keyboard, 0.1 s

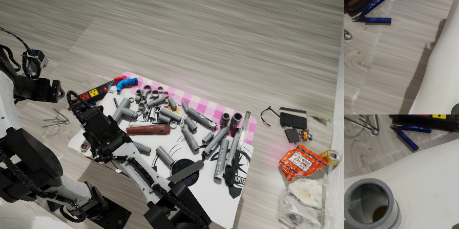R -263 706 320, -50 67 55, 75 1 67, 30. L -405 606 396, 4 91 42, 99 0 -11, 93. Camera 813, 0 89 46, 100 0 0

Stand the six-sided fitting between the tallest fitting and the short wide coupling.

R> f10 s1 x30
